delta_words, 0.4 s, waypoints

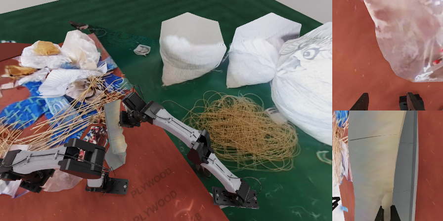R -210 762 426, -70 72 7, 71 67 24, 9. L -500 801 163, -12 99 -2, 31 5 95, 49. Camera 940, 2 83 56, 100 -2 0

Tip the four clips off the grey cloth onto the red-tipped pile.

R right 51 down 32 away 12 tipaway 3 ccw 1 tipright 7 close 9 L tipaway 0 open 1
